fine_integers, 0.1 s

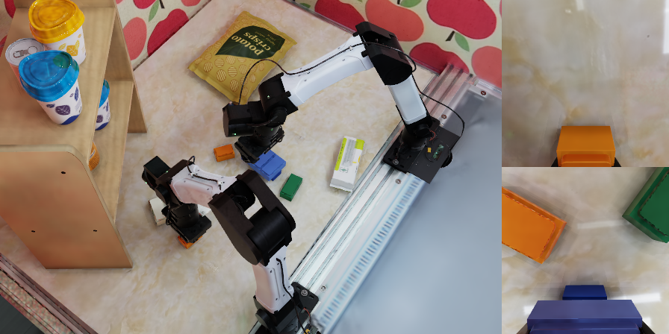R 301 -9 43, 24 -3 -97, -11 -99 0, 63. L 291 259 23, -1 1 -100, -98 18 1, 31. Camera -135 607 1170, 31 -43 -85, -80 -59 1
30058,-927,4284,30989,-1652,3816,6288,29110,25917,2300,20115,-24110,-251,3080

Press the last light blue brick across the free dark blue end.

30060,-922,4283,30969,-1651,3801,5033,29090,25895,2315,20110,-24103,-255,1832
